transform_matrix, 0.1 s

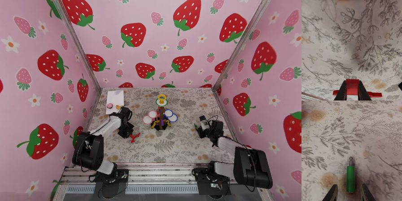R 298 -301 35, 67 20 -71, 31 -95 2, 36. L 241 213 59, 1 -19 -98, 80 -58 12, 17. Camera -118 62 886, 63 0 -78, -1 -100 -1
right matrix: 0.675 0.307 0.671 0.298 0.234 -0.952 0.200 -0.301 0.700 0.022 -0.714 0.035; gripper: 0.036
left matrix: 0.596 0.803 0.009 0.241 0.790 -0.584 -0.188 0.213 -0.145 0.119 -0.982 0.059; gripper: 0.017

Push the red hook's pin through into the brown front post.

left matrix: 0.606 0.761 0.233 0.251 0.793 -0.600 -0.103 0.193 0.061 0.247 -0.967 0.084; gripper: 0.000
